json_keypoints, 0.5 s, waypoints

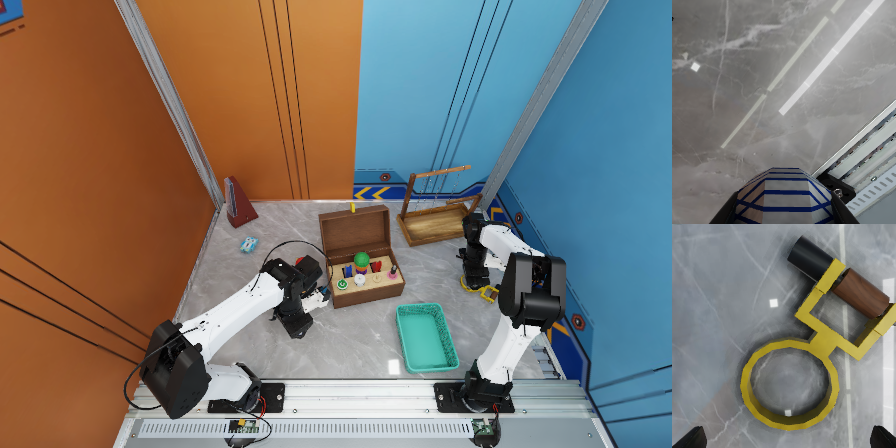R 348 -395 53, -2 -26 -97, -100 9 -1, 93. L 148 173 112, -11 -3 -99, -78 -62 11, 46. Camera -127 59 879, 65 1 -76, 0 -100 -1
{"right": {"points": [349.9, -364.4, 168.8, 403.8, -400.4, 53.2, 291.5, -389.9, 52.6]}, "left": {"points": [161.8, 177.1, 231.2, 122.4, 152.9, 115.6, 173.8, 193.8, 108.4]}}

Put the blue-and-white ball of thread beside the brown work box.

{"right": {"points": [349.9, -364.4, 168.9, 404.3, -400.3, 53.3, 291.4, -389.9, 52.6]}, "left": {"points": [168.8, 144.7, 220.4, 163.5, 61.1, 133.8, 181.9, 67.3, 129.1]}}
